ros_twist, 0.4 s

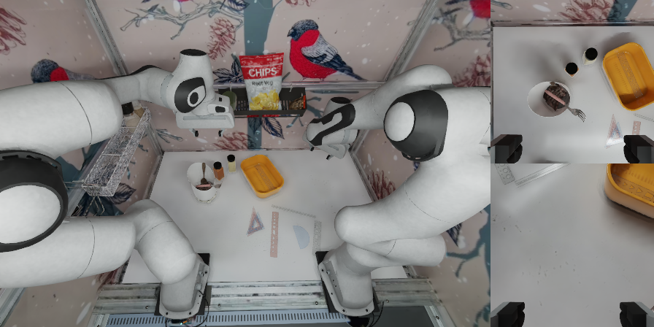R 456 -288 191, 0 0 -100, 67 74 0, 73. L 371 204 394, 0 1 -100, 0 -100 -1, 78. Camera -210 69 894, 65 0 -76, -1 -100 -1

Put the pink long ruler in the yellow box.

right_twist: {linear: {x: 0.002, y: -0.287, z: 0.043}, angular: {x: 0.01, y: -0.01, z: -0.17}}
right_gripper: {position: 0.074}
left_twist: {linear: {x: 0.000, y: 0.000, z: 0.000}, angular: {x: 0.00, y: 0.00, z: 0.00}}
left_gripper: {position: 0.078}
